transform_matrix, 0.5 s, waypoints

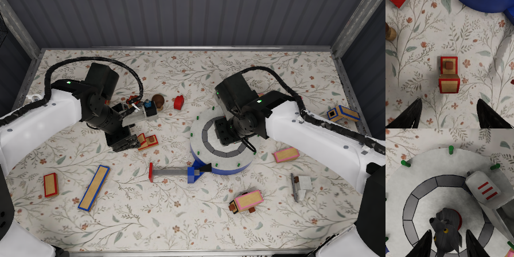R 339 -110 85, 33 11 -94, 34 -94 1, 42. L 336 154 78, 12 -36 -92, -95 -33 0, 68. Camera 3 4 709, 49 -2 -87, -1 -100 2
right matrix: 0.880 0.336 0.335 0.339 0.316 -0.942 0.114 -0.110 0.353 0.006 -0.936 0.085; gripper: 0.042
left matrix: 0.303 -0.945 0.122 0.336 -0.874 -0.327 -0.361 0.154 0.381 0.003 -0.925 0.078; gripper: 0.068

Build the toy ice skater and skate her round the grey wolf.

right matrix: 0.870 0.336 0.361 0.329 0.310 -0.942 0.130 -0.113 0.384 -0.002 -0.923 0.130; gripper: 0.043
left matrix: 0.311 -0.942 0.125 0.334 -0.871 -0.335 -0.360 0.155 0.381 0.003 -0.925 0.080
